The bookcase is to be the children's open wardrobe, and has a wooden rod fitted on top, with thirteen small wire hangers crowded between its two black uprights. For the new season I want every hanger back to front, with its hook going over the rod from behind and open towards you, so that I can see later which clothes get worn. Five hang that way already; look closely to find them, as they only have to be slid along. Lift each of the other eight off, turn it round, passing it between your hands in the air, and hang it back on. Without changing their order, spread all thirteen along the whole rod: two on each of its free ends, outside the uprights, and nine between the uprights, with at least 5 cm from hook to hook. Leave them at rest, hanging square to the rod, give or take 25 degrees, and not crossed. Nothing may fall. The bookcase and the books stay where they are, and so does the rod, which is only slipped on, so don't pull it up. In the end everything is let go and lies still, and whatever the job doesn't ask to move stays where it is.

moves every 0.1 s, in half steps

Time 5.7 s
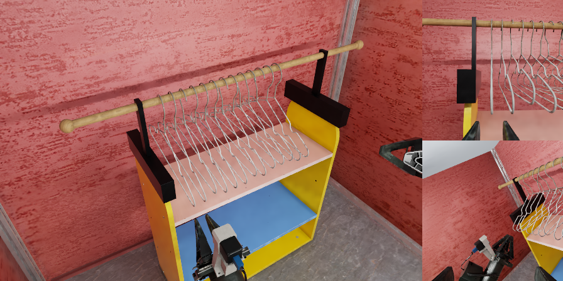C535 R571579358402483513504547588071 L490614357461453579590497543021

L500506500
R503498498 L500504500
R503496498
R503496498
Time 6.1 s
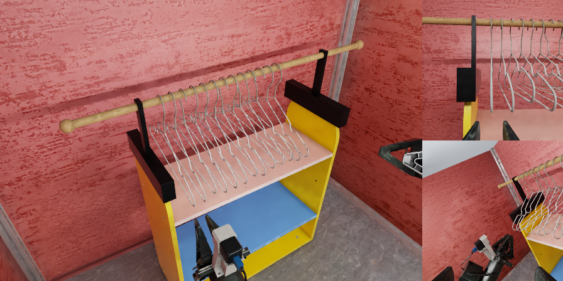C535 R571579358402484513504547588071 L490614357461454580590497543021

hold
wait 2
L491486523498498501500
L482470542497498502500
L477460553
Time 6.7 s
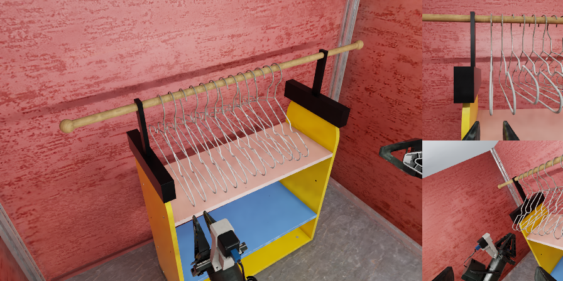C535 R571579358402483513504547588071 L489614361460455580590498544021

L478452547
L484460534503502501500
L486466526
L490478518502500499494
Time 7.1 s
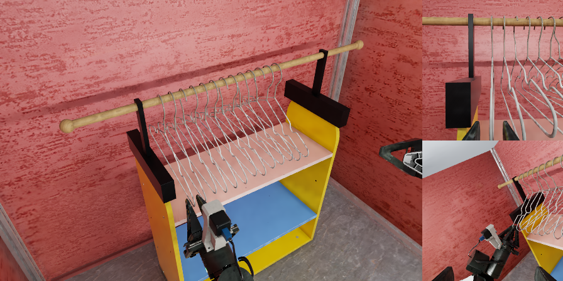C535 R571579358402483513504547588071 L486610367460454579590498544020

L497482509500500500494
L500482504
L499482503
L498482501
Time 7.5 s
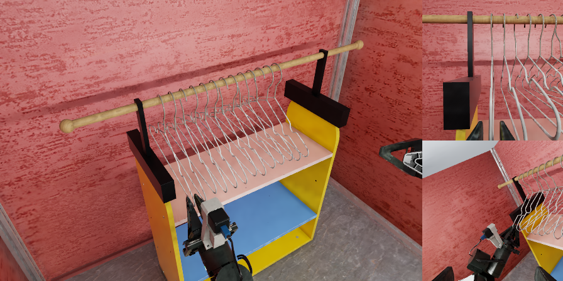C535 R571579358402483513504547588071 L485610367460455580590498544016

L498482501
L500484500503500501494
L499492503500500500494
hold
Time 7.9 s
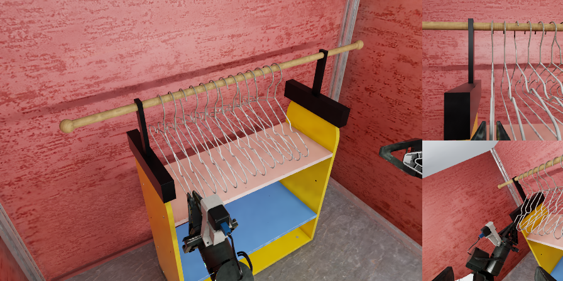C535 R571579358402483513504547588071 L485607367460454579590498544010

L499504503
hold
hold
L500500500502500499490
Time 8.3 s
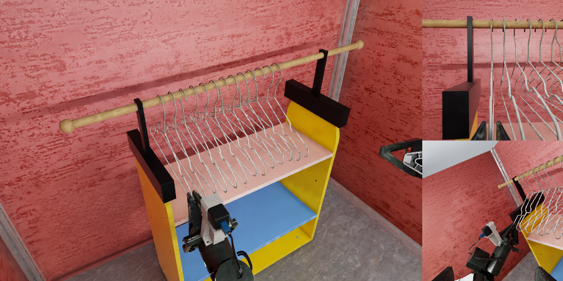C535 R571579358402483513504547588071 L485608368460454579590498544006

L500500500502500499490
hold
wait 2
L503474493
L504450488499500498499
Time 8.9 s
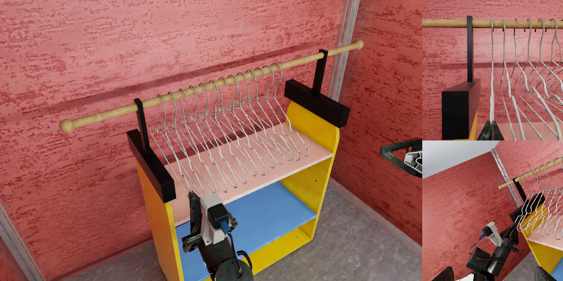C535 R571579358402483513503547588071 L485607368460455580590498544002

L512428466500498500499
L519416445
L527424416500494500499
L533426396498494501499
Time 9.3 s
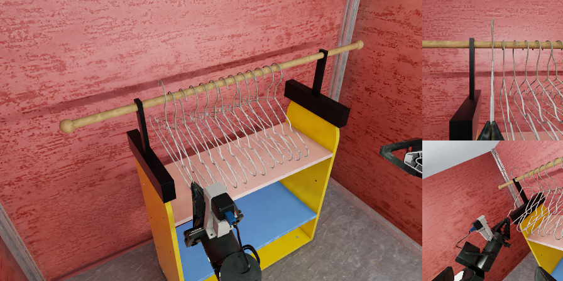C535 R571579358402483513503547588071 L488596362460455580590498544002

L537430374498498501499
L535438363496500500499
L532452361494516502499
L527466364493530500499
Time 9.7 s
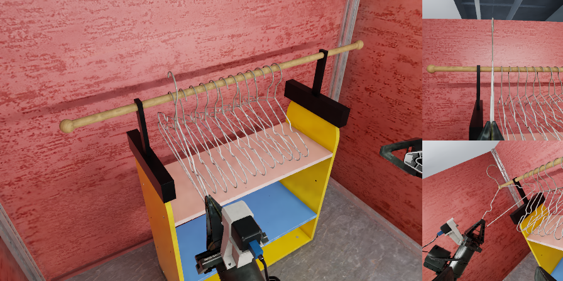C535 R571579358402483513503547588071 L494585339464453581592497539002

L520486380489540502499
L522500398487550501499
L524500427489540516499
L534492445495534529499
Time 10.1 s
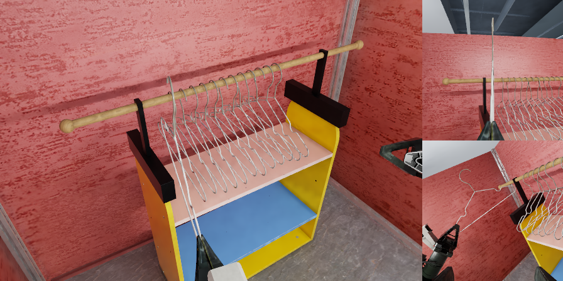C535 R571579358402483513503547588071 L493579317476450583596501529002

L542498487499522550499
L541500509503510564499
L557502525511502591499
L566498532517494611499
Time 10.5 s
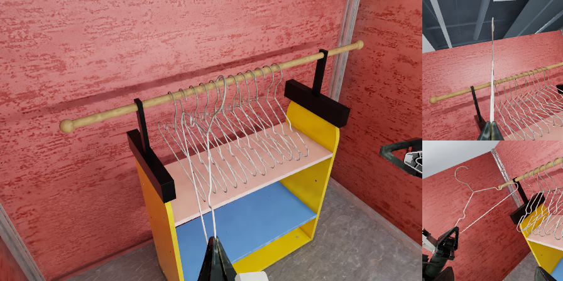C535 R571579358402483513503547588071 L498580319497447585593530523002

L568492528520490620499
L570490524522490624499
L570494519521490622499
L571498518519492618499
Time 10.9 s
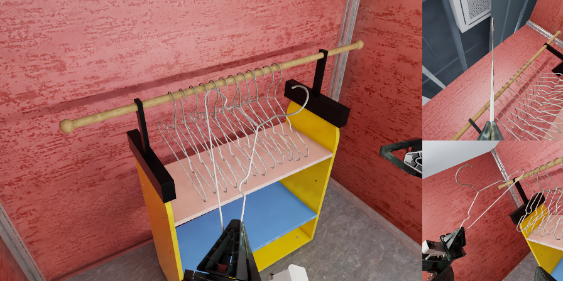C535 R571579358402483513504547588071 L506581327525449582562574527002

L572504523515494616499
L569512527513496616499
L562522529510496608499
L557530532506498601499
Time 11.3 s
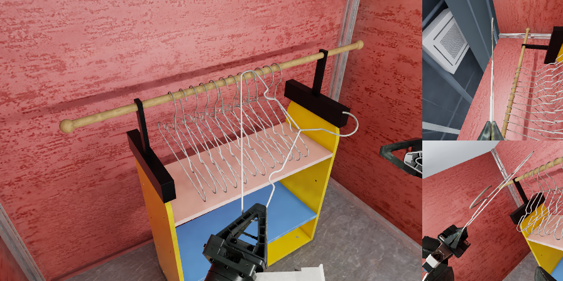C535 R571579358402483513504547588071 L515580332549464579514593534002

L542514518506498572499
L532494498509498547499
L519498493506498525499
L509504496503498512499
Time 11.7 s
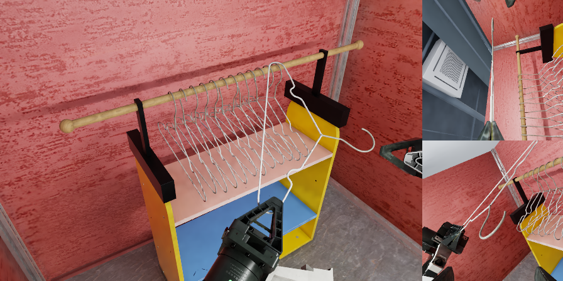C535 R571579358402483513504547588071 L520579332557473577490592539002

L502510503
L500510504
L500508504
L499506506
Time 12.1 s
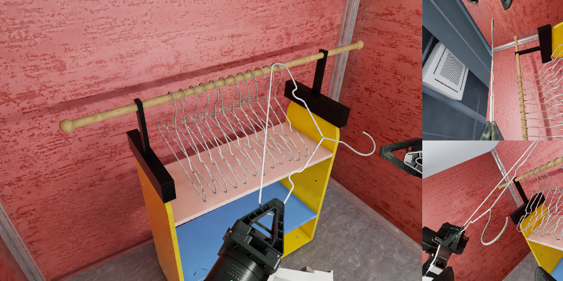C535 R571579358402483513504547588071 L520579332558474577488591539002

L498506504
L498504504
L498502504
L497502502
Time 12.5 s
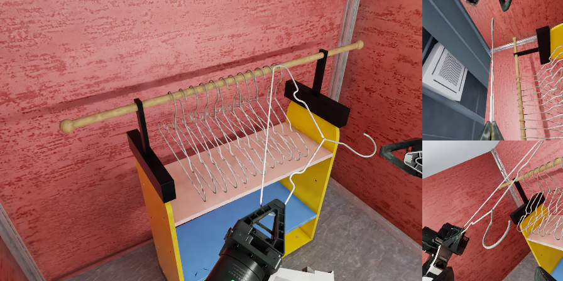C535 R571579358402483513504547588071 L521580332558475577488592538002

L495500503
L496500500
hold
hold
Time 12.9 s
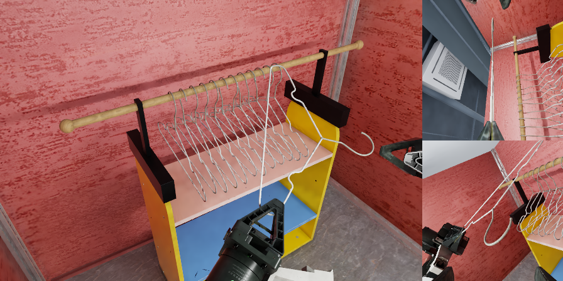C535 R571579358402483513504547588071 L520580332557475578489592538002

hold
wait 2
R491490504452492510500
R483480506403484522500
R474478507379480526500
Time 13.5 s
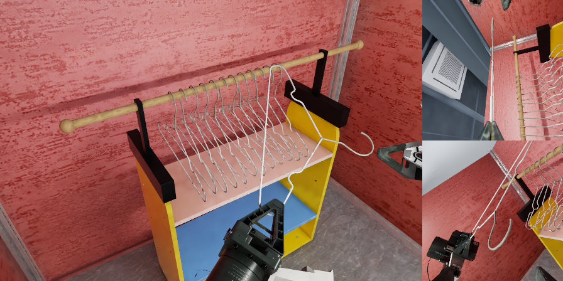C535 R569578357402482512497567574071 L520580332557475578489592538002

R470482510371478526500
R464486514411488517500
R455488515449496509500
R443486515481504503500
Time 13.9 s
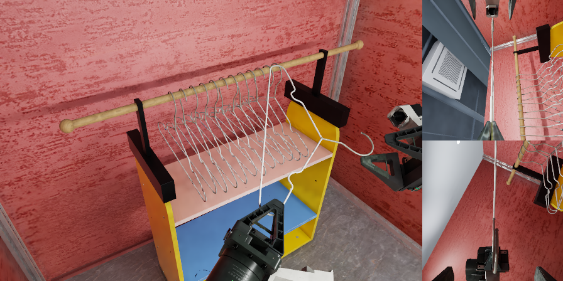C535 R562577358403481512488591540071 L520580332557475578489592538002

R435488513497506499500
R443490511501506497466
R452496510502506496465
R475504506501504494482
